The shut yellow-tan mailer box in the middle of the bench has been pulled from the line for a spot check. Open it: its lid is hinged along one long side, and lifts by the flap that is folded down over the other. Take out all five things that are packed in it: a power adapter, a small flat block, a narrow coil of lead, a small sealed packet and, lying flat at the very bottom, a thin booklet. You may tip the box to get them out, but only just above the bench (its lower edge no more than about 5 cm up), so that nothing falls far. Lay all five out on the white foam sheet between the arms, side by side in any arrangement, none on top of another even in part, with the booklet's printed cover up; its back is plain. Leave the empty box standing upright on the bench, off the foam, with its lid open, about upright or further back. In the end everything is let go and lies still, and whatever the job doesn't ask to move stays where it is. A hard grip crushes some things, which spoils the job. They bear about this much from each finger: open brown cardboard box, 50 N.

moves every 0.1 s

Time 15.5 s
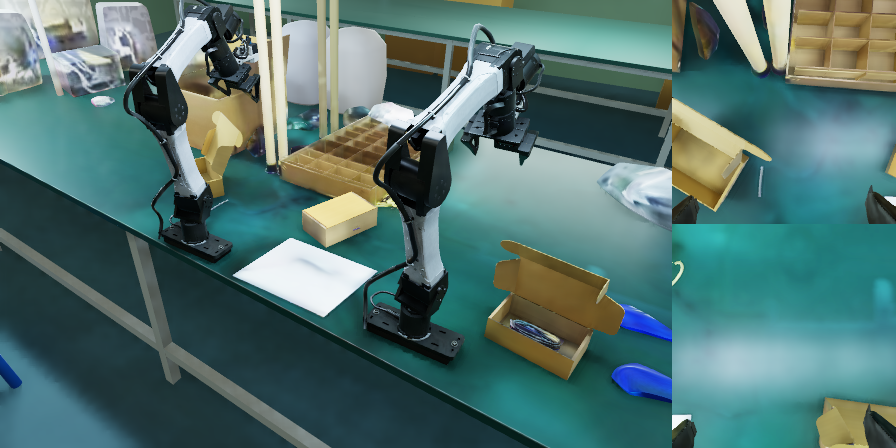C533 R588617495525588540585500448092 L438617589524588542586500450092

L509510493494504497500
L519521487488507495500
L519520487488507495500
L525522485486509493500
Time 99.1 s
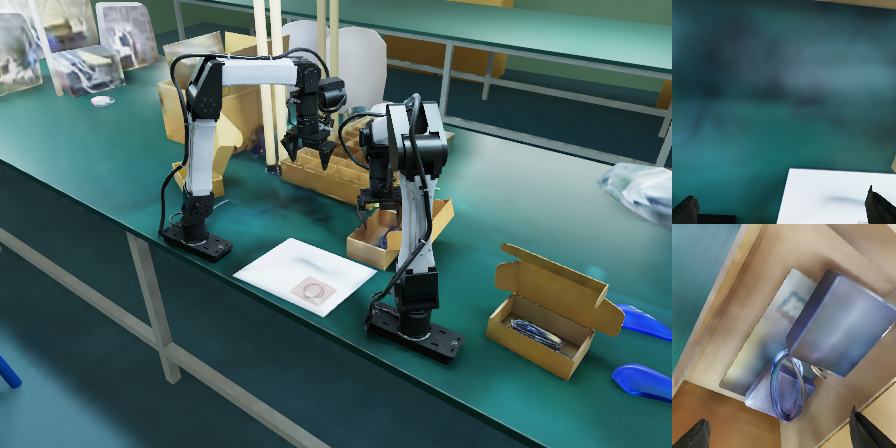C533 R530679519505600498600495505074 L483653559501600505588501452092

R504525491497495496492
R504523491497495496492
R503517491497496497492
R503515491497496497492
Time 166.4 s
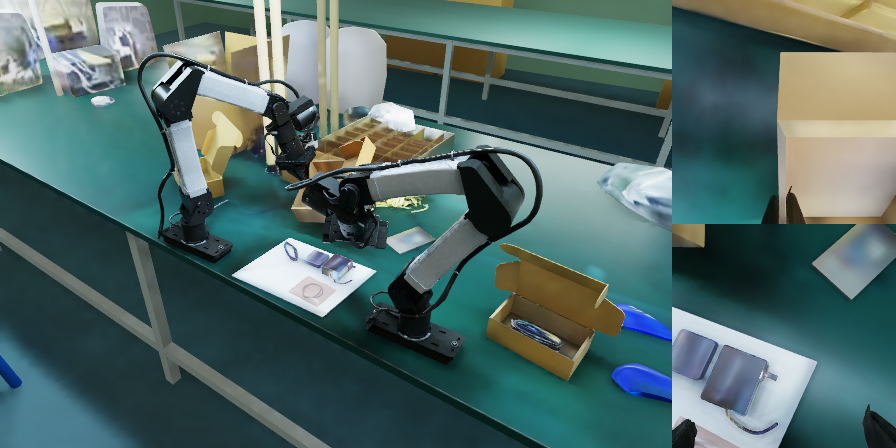C533 R515666489511579561598501480091 L479670565529595513590478462003

R506495518491507508500 L476499504494499506500
R505494521491506510500 L477505503492499508500
R508495526489509511500 L472511501489499512500
R513495531487512511500 L470516502486497515500
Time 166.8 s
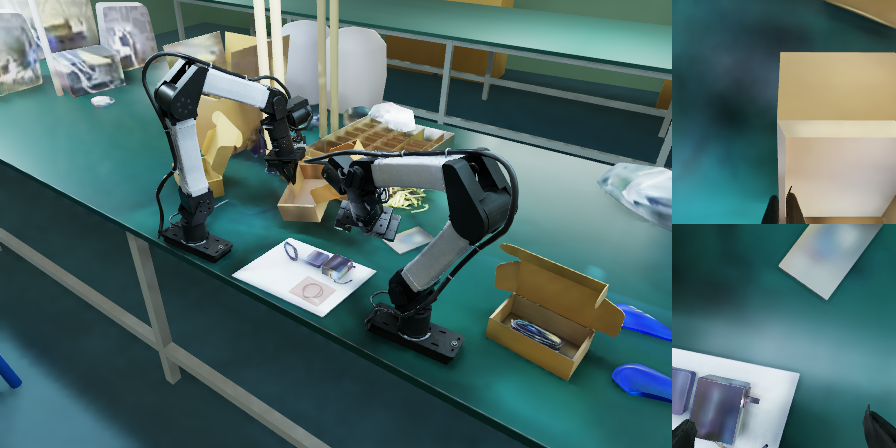C533 R522666496515586549593505463091 L470673567516599503594485469003

R512495533487512512500 L474517503486497515500
R513495533487512513500 L483517501486497515500
R514495532487512513500 L488518500487496515500
R515496533487512513500 L493515499492498510500
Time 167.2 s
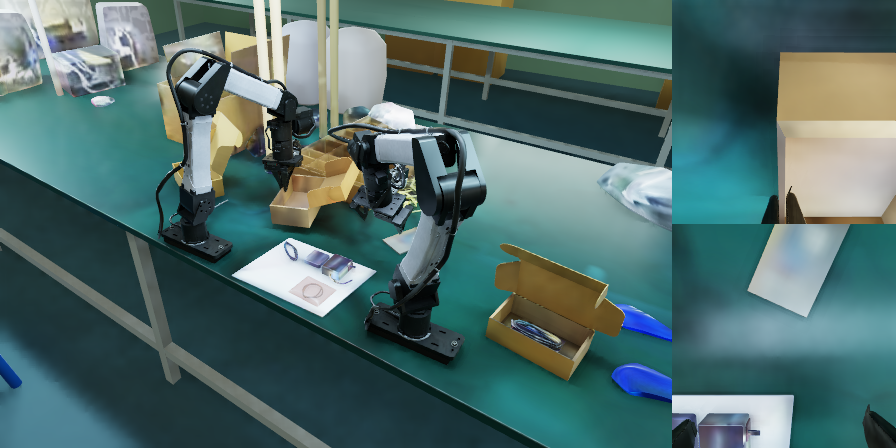C533 R531666506514594531583506444091 L464679568499599487597497475003

R515496534488513514500 L496512499496499505500
R515497535488514514500 L497507498
R515497535489514513500 L497507498
R514503535490515513500 L496505498
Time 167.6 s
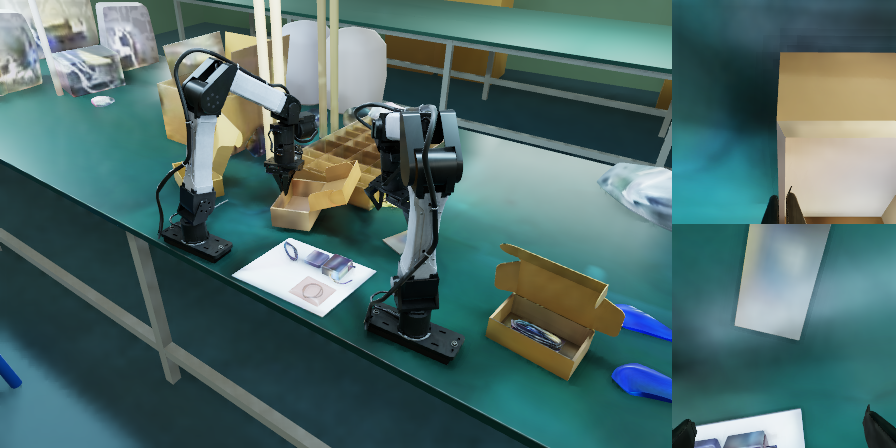C533 R538666516508599513571504429091 L465682568498599486597499475003

R513507533491514512500 L494504496
R508508525493511510500 L493503495
R504509520496510508500 L494503495
R501509517498509507500 L494503495
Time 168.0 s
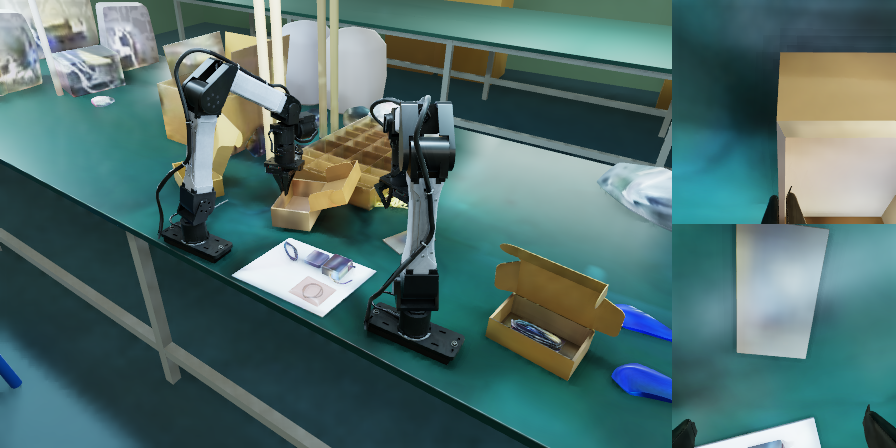C533 R542670522502600503562501422091 L465682568498599486597498475003

R501510515498508506500 L494503495
R501510514498507505500 L494503495
R501508513498506504500 L494503495
R501506513499506504500 L496502497
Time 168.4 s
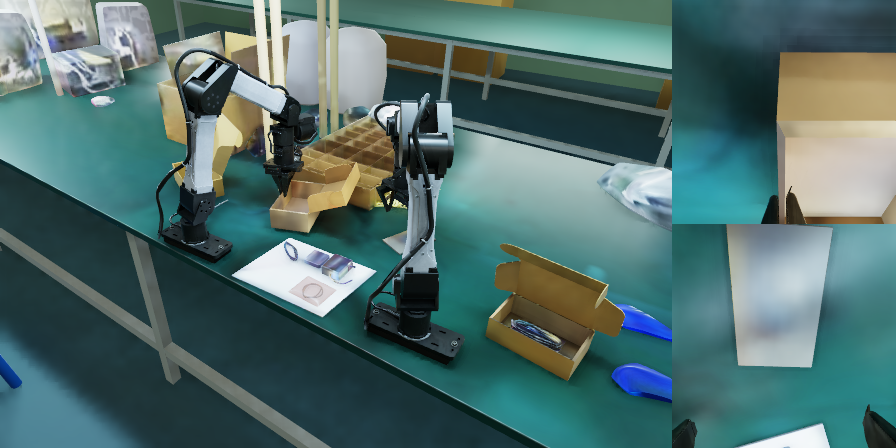C533 R543674524499600499558500419091 L464682567497599485597499476003

R502506512499506504500 L498501499
R502506512499506504500
R502506512499506504500
R500504510500505503500
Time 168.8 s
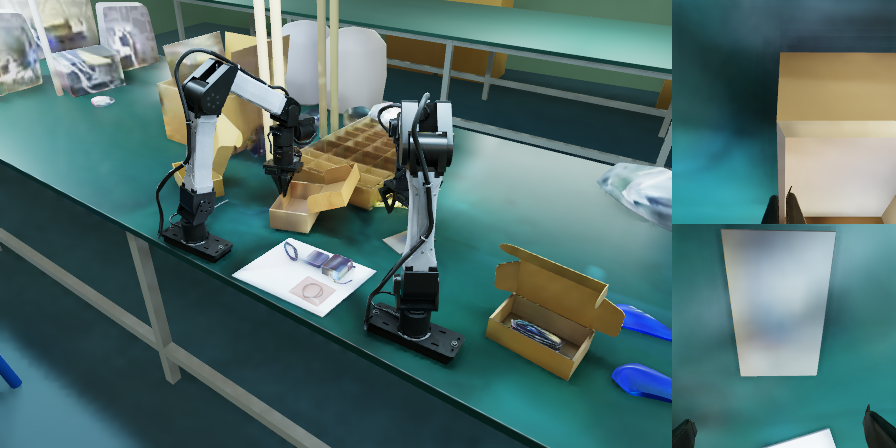C533 R544676526497600496555499416092 L463683567497599485597500476003

R500501508501504502500
R499499508501503502500
R499499508501502502500
R499499508501502502500
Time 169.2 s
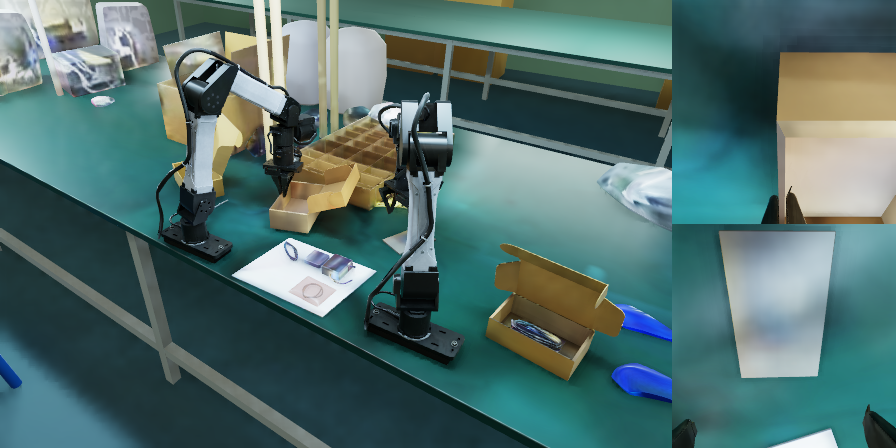C533 R544676526497600496554499416092 L463683567497599485597500476003

R499500507501502502500
R500500505
R500500504
R500500503
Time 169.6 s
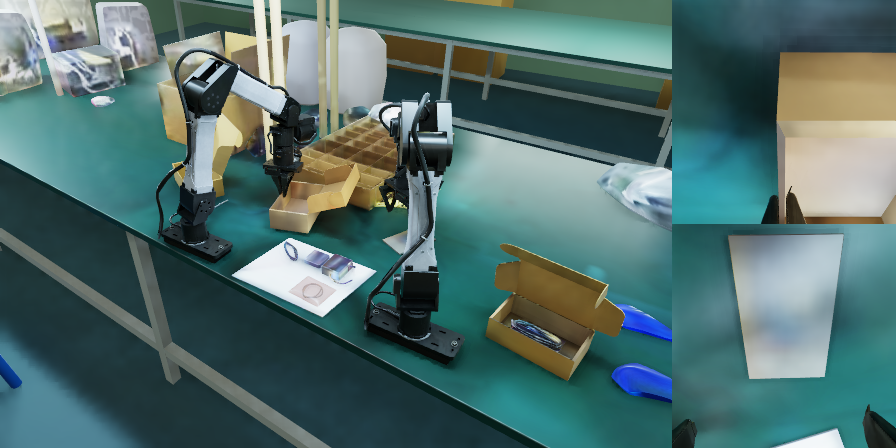C533 R544676527495600497553500415092 L463683567497599485597500476003

hold
hold
hold
R501509497499499502500 L500499500500500500540
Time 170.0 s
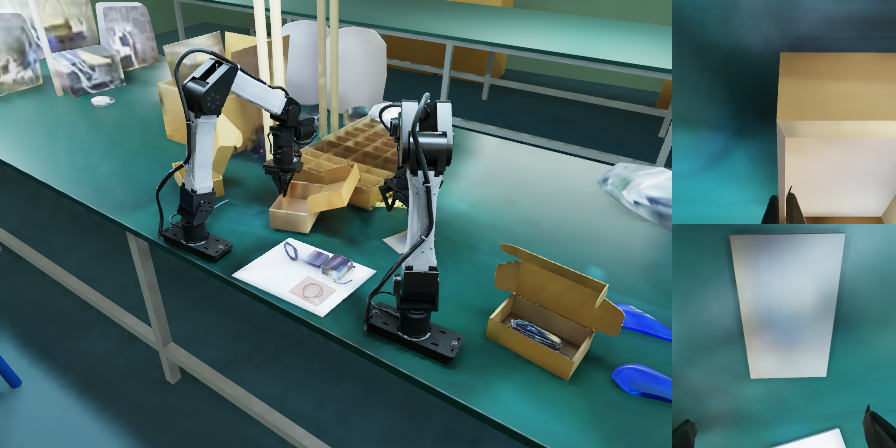C533 R544676528495600497553500415092 L463683567497599485597500476003

R500518493498499503500 L500499500500500500540
R500526491497499503500 L500492500500500500540
R499531489497498502500 L500485500500500500540
R498531490497497501500 L500472499501500499537
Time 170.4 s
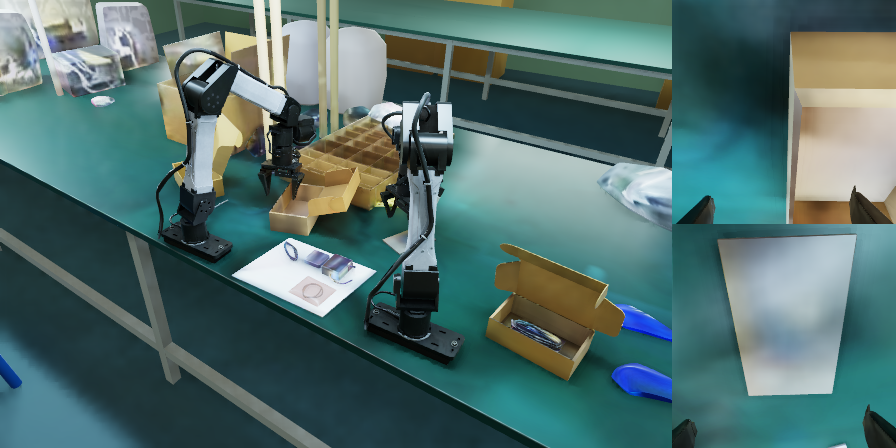C533 R544683528493600498551502414092 L461681565493598482597502476080

R498527490497497501500 L504462502503500497518
R499521491497497501500 L506463504505500495505
R499518491497498500500 L507468504504500495500
R499516491498498500500 L505473502503500497500
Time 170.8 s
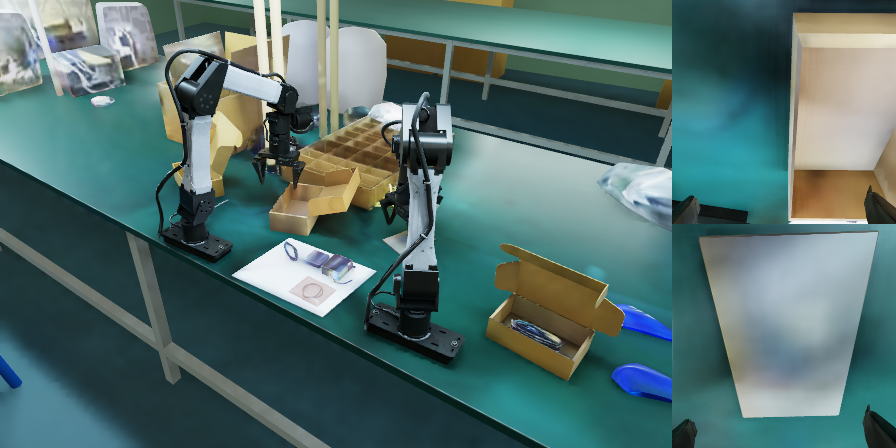C533 R544688528492600497551502414092 L461672565494598483597501476091

R499516491497498500500 L505475502503500497500
R499515491497498500500 L505477502503500497500
R499513491497498500500 L505479502503500497500
R499512491498498500500 L506481502503501497500
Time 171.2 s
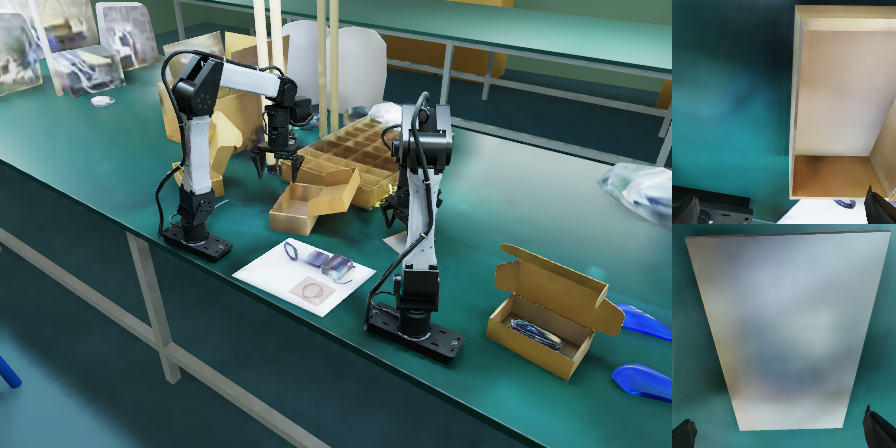C533 R544690528492600497551501414092 L460668564494598483597501476091

R499510491498498500500 L506485502503501497500
R499512491498498500500 L506488502503501497500
R499514491498498500500 L506490502502500497500
R499516490497498500500 L505490502502500497500
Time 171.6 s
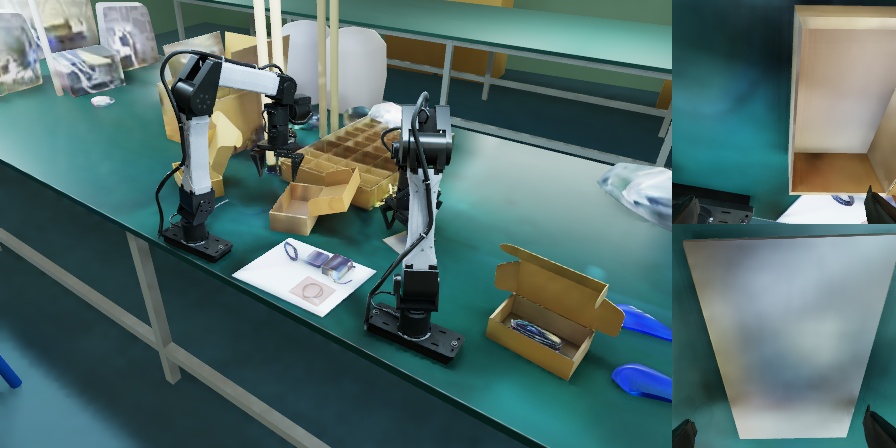C533 R544692528492600497551502414092 L461666564495598483597501477091

R499514490497498500500 L506490503502501498500
R499511491497498500500 L505492502502501498500
R499509491498498500500 L503496502
R499508491498498500500
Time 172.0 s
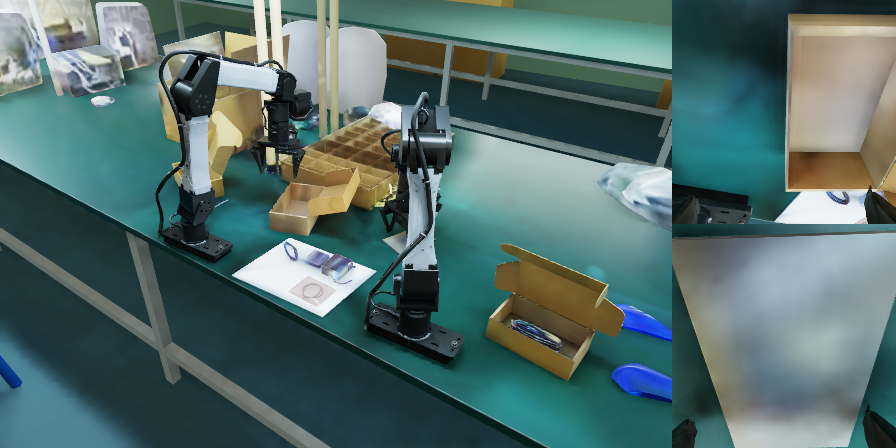C533 R544693527492600497551501414092 L461664565497599485597500477091

R499507491498498500500
R499507491498498500500
R499505494
R500503497
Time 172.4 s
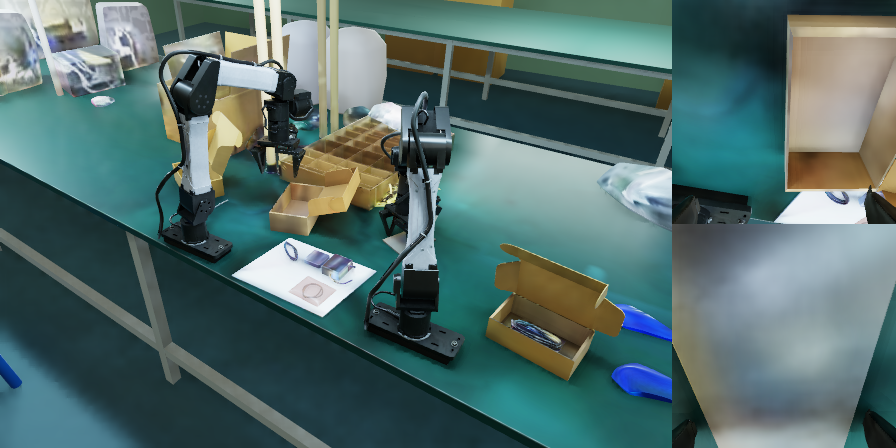C533 R544694526492600495552500415092 L462664565497599485597499476091

R500501498
R500501498
R500501498
R500501498
R500501498
R500501498
R500501498
R500501498
R500501498
R500501498
R500501498499498500495
R500501498499498500495
R500501499500499500492
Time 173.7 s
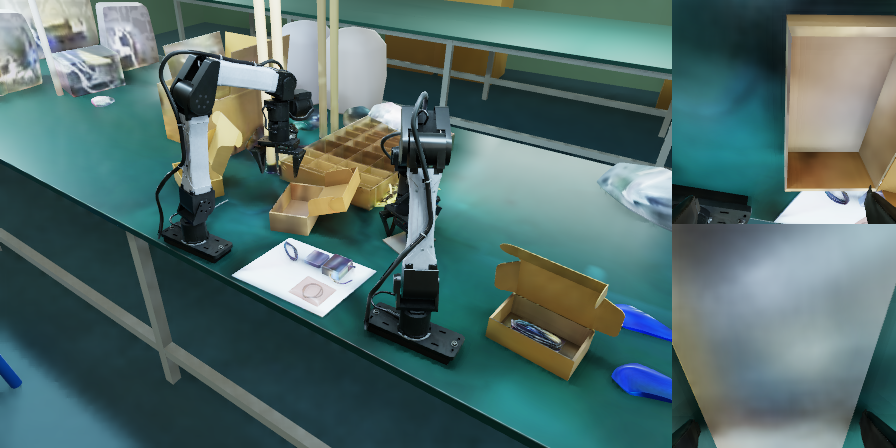C533 R544694525492600495553500415088 L462664565497599485597499476091

R500501499500500500492
R500501499500500500492
R499501499500500500492
R499501499500500500492
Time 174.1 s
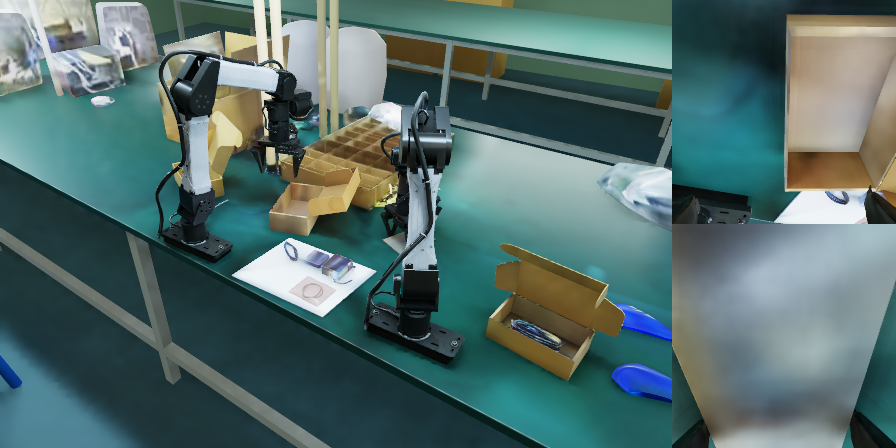C533 R544694525492600495553500415076 L462664565497599485597499476091

R499501499500500500492
R499501499500500500492
R499501499500500500495
R499501499500500500495
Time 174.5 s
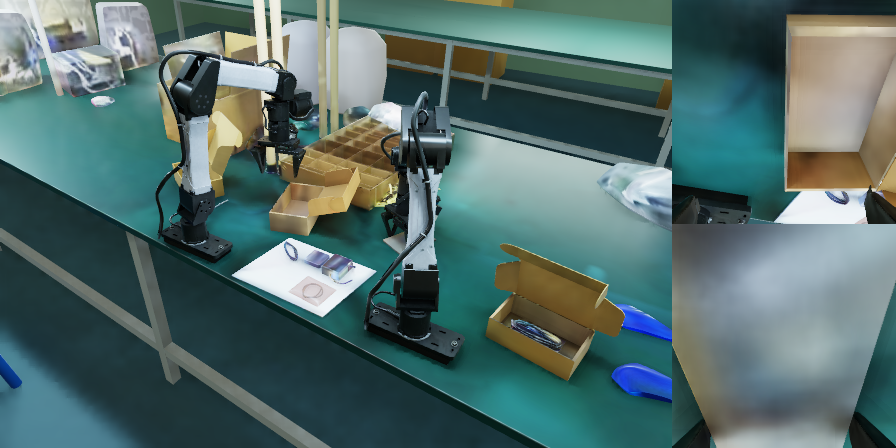C533 R544694525493600495553500415075 L462664565497599485597499476091

R499501499500500500506
hold
hold
hold
R498486499505495501500
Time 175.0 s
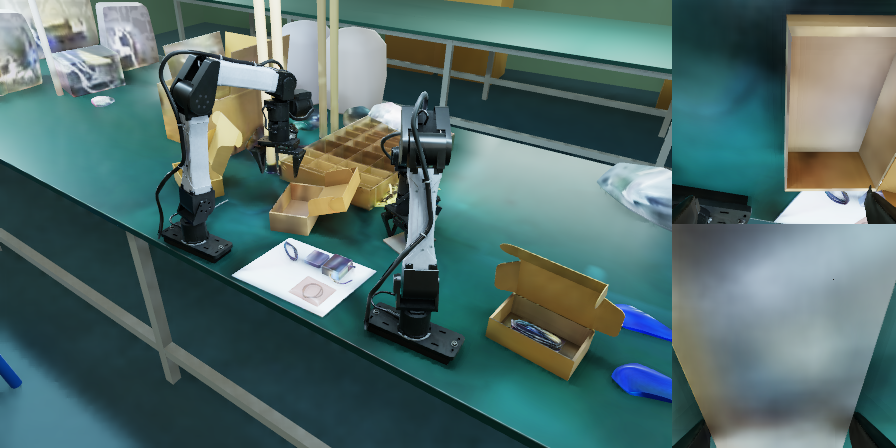C533 R544694525492600495554500416075 L462664565497599485597499476091

R497471499511490502500
R498471500510490502500
R495467505515488503500
R493470504517486503500
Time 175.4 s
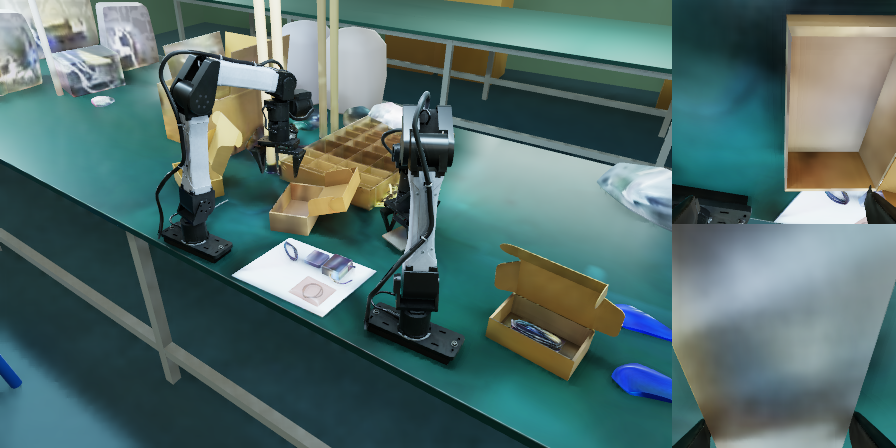C533 R543689524491599503562509422075 L462664565497599485597499476091

R489472500519484504500
R486473501520482504500
R484476499520482504500 L503496493504504494500
R482478498520481504500 L506492487508508488500
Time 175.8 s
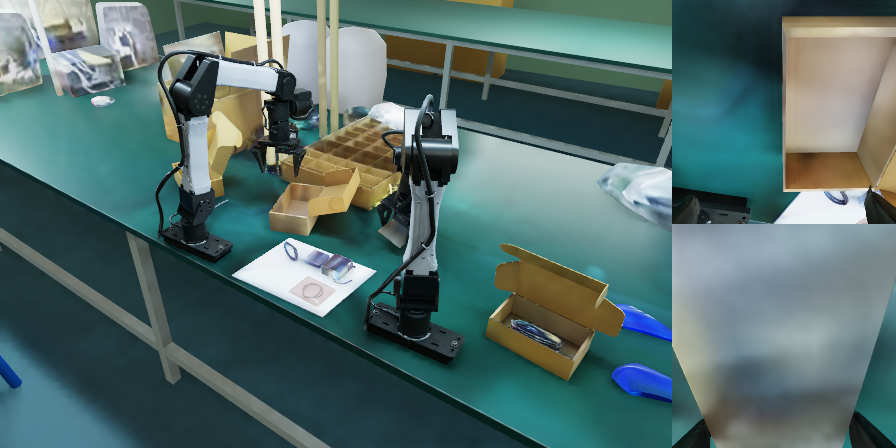C533 R540684523485597521573525437075 L463663565500599488597497474091

R481478497520481504500 L506488480510511485500
R480478498520480504500 L505489476509512485500
R480479498520480504500 L505493476508513485500
R479479497519480504500 L505496476508513486500
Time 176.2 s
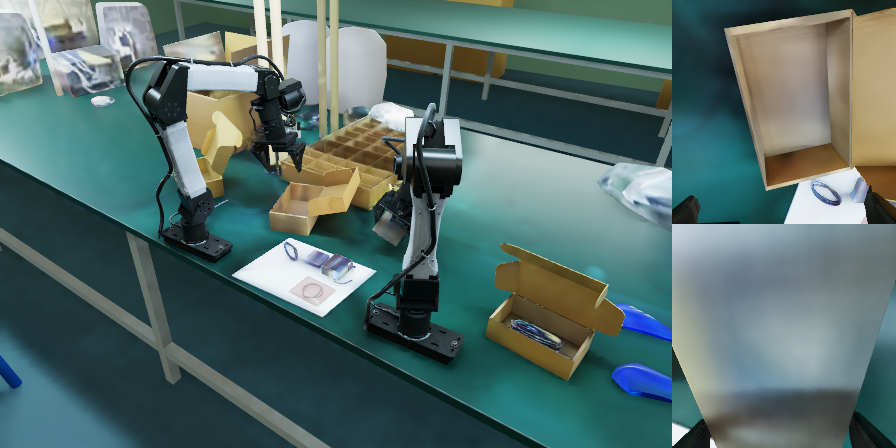C533 R535681521476590536582538457075 L466657559520598502590483460091

R478479497519480505500 L505496476508513486500
R477478497520479505500 L505495476508513486500
R477478497521479505500 L505496476508513486500
R477478496520479505500 L505496477509513486500
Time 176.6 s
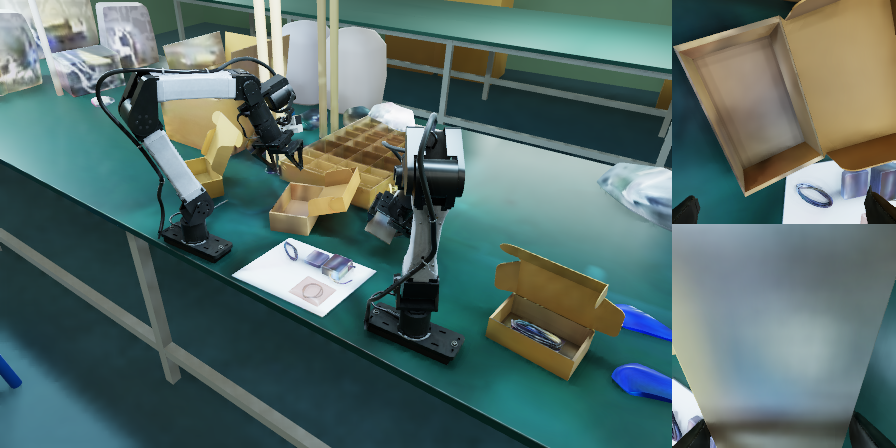C533 R531678520466582545586547478075 L469653553537592510580473446091

R478478496520479504500 L505497477509513486500
R477478495520479504500 L505498477509513486500
R478477495521480505500 L505498478509513487500
R478477495521480505500 L505499478509513487500
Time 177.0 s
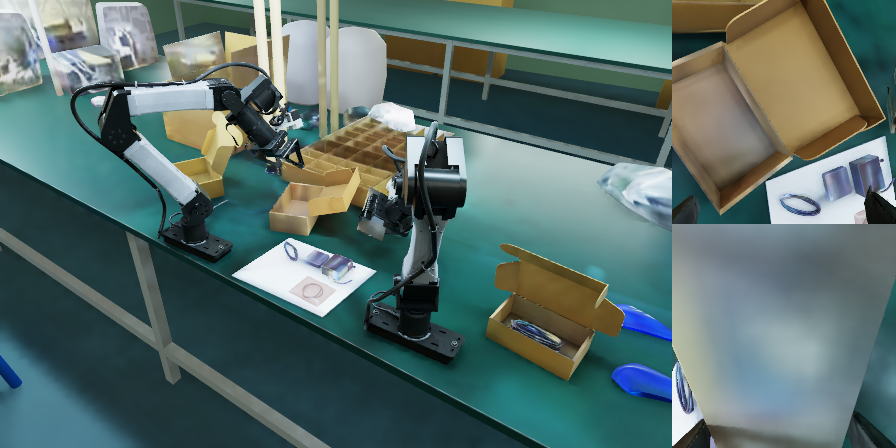C533 R524675518452570553585552508075 L473648545559579514562466430091

R479478494521480505500 L505499480510513487500
R479478494520479505500 L505500480510512488500
R479478493520479505500 L506500481511512488500
R479477493521479505500 L506501481511512488500
